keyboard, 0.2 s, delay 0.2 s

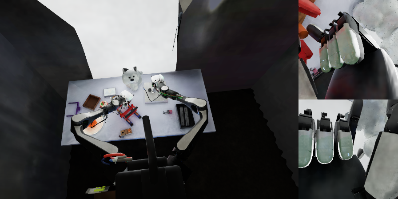R 15 1188 754, -63 78 -5, 8 0 -100, 40, tips 28 100 70, 35 37 77, 15 70 -3, 30 67 -19, 44 66 -31. L -196 1243 635, -2 100 -6, 43 7 90, 14, tips 9 -93 84, 7 -53 87, 16 -80 19, 36 -79 13, 54 -79 7. Camera 1281, -1 88 48, 100 1 0

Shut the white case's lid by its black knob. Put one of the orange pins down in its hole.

R> a1 r1 z6 L> d1 r1 s1 x14
